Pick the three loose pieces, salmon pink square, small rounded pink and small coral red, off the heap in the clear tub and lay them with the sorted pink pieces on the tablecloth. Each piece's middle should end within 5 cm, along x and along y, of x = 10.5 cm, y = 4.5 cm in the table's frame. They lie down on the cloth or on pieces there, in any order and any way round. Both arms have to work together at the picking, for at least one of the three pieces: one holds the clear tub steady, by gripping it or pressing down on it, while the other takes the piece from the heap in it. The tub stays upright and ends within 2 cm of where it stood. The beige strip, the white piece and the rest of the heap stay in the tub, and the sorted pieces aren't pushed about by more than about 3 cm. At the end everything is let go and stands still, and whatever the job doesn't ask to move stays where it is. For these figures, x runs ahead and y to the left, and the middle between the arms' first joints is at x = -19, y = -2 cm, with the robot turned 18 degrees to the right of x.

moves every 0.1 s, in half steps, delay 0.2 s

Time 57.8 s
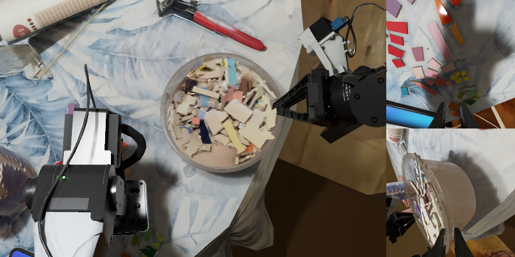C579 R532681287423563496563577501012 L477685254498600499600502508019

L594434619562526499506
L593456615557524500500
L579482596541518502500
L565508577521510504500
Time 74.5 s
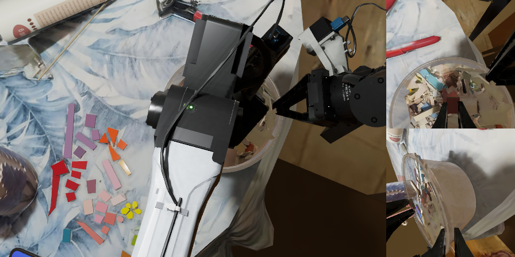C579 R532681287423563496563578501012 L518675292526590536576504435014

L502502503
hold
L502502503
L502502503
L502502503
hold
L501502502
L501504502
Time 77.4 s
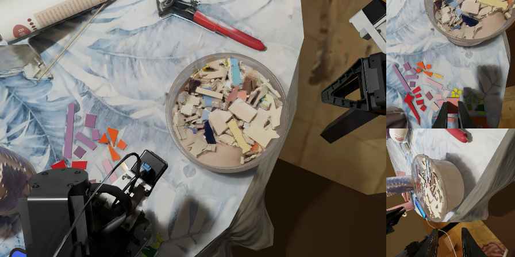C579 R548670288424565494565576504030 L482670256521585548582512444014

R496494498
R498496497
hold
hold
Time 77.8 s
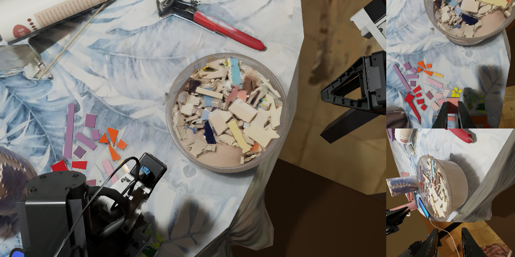C579 R548669288423564495564577503030 L482670256521585548582512443014

hold
hold
hold
hold
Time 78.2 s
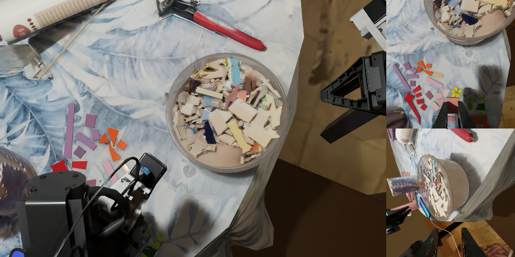C579 R548668288423563494563578503030 L482670256521585548582512443014

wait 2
L491510492
L481520482501498502500
L468536467501496502500
L460546457504496502500
L458558454504498502500
L461566452504500502500
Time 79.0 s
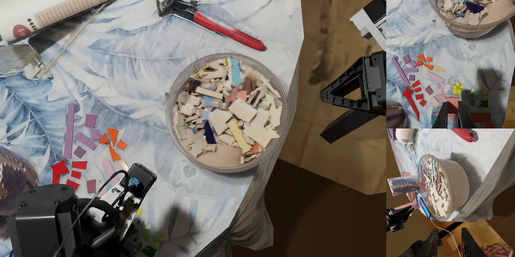C579 R548668288423563494563578502030 L478675252519584550583513446014

L480572463492502499500
L497574472480504497500
L506568485476506495500
L507572482474504495500
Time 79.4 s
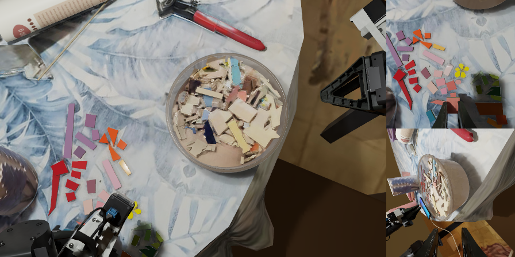C579 R548668288423563494563578502030 L471685245517584551585514449014

L507558482478502497500
L506548485482502496500
L506538488485502496500
L504534489488502497500
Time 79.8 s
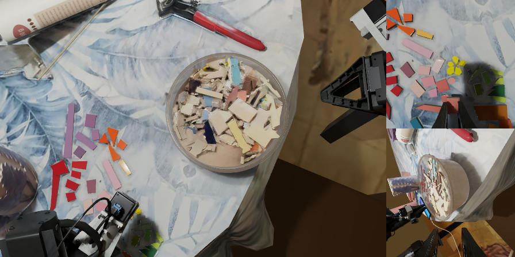C579 R548668288423563494563578502030 L472693243519589542584507447014

L504526492490502497500
L504520492492502499500
L504518495493502498500
L504516495494502499500
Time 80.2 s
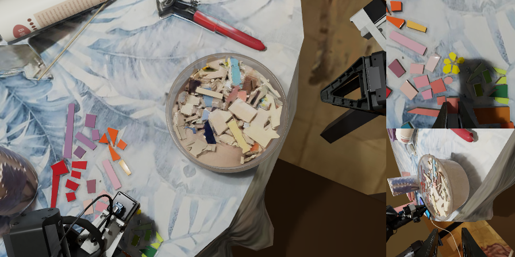C579 R548668288423563494563578502030 L472696242520590538584504446014

L504516495494502499514
L502516493494502499511
L504514495494502499505
L502510496
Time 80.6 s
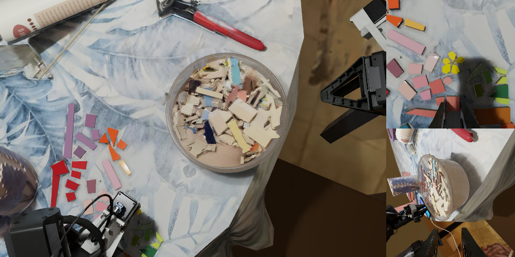C579 R548668288423563494563578502030 L472697242521590537584503446023

L502510496
L502510496
L502510496
L502508496
L502508496
L502508496
L502510496
L502508496
L502508496
L502508496
L502508496
L502500499500500500500
L501490502503500500500
L499468508511500502500
L498444517521500504500
L499412508518500504500
L500388497515500504500
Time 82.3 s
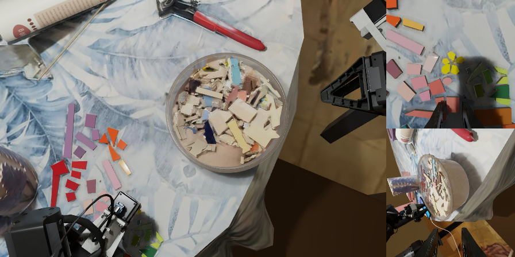C579 R548668288423563494563578502030 L472697242521590538584504446025

L500374483514500502500
L495358486521500504500
L494368479521500504500
L494386479521500504500
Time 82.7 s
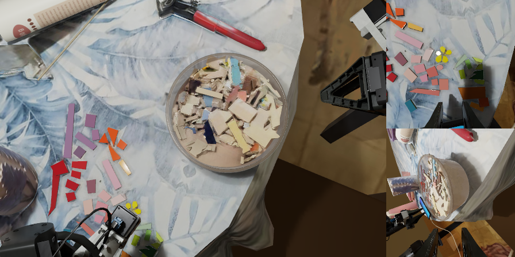C579 R548668288423563494563578502030 L473685236521591537584503445025

L495412484518500504500
L496428491515500504500
L495444504514500502500
L496452511514500502500
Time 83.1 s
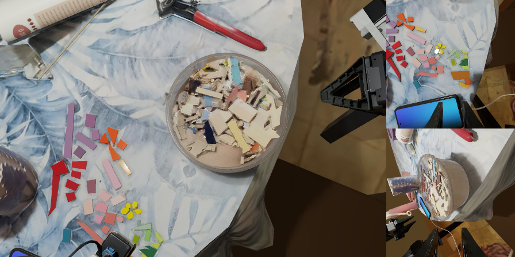C579 R548668288423563494563578502030 L473673230520590539584505446025

L495458514512500503500
L496460511512500503500
L495460514512500503500
L495460514512498503500
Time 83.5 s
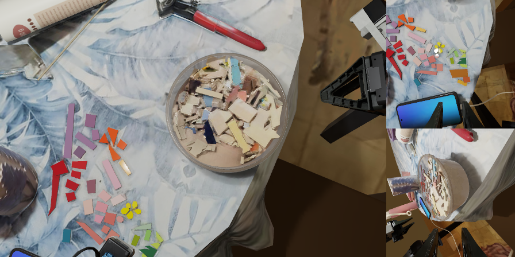C579 R548668288423563494563578502030 L473672229520589540584505445025

L496466511512498503500
L498480504507498502500
L498494501
hold
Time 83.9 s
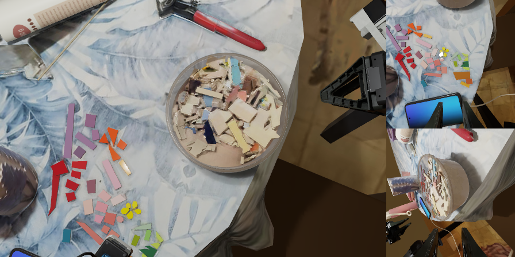C579 R548668288423563494563578502030 L473667230519587544583509446025

hold
hold
hold
hold
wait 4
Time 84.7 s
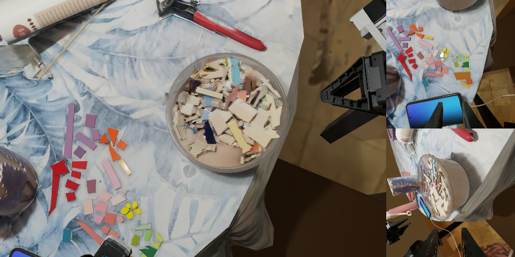C579 R548668288423563494563578502030 L473666231519587545584510446025

hold
hold
hold
hold
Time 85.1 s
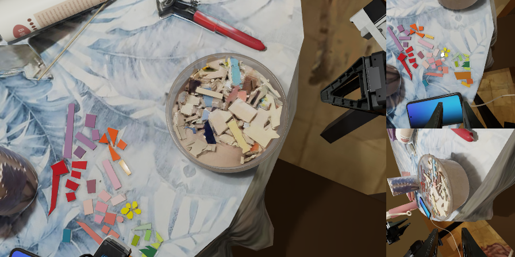C579 R548668288423563494563578502030 L473667231519587545584510446025

done
